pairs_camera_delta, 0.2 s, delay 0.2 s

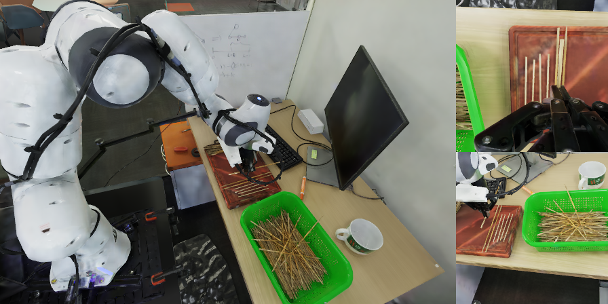R 60 76 898, -9 67 73, -35 -71 61, 3. Camera 875, 6 -67 -74

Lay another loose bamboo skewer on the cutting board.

position x=-27 y=+15 z=+59 rotation rx=+0.2 ry=+0.7 rz=-1.7 grip=-3
